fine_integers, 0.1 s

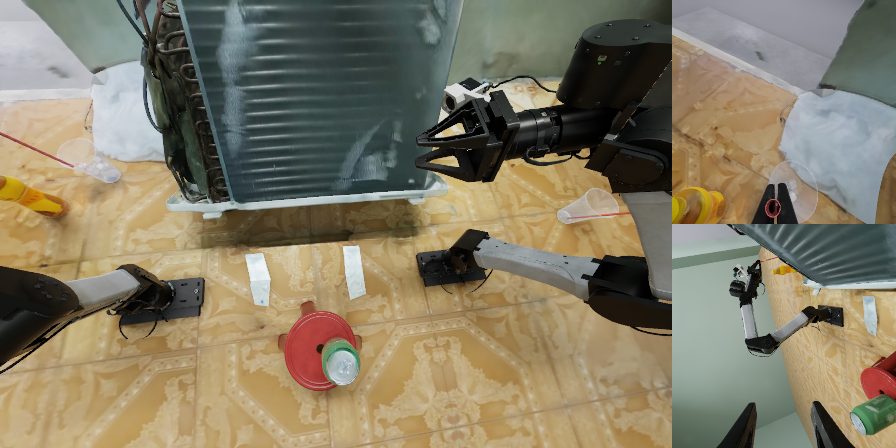R 104 -161 417, 8 95 -30, -21 -28 -94, 41. L 323 601 277, 79 33 -52, 45 -88 13, 4. Camera -82 7 696, 32 -11 -94, -12 -99 7
10393,-16068,41656,-18609,2473,711,4122,32309,60138,27747,-25423,-7086,-14727,430

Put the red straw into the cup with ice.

10546,-15952,41534,-18675,2534,786,4230,32679,59911,26036,-25005,-6839,-15121,0
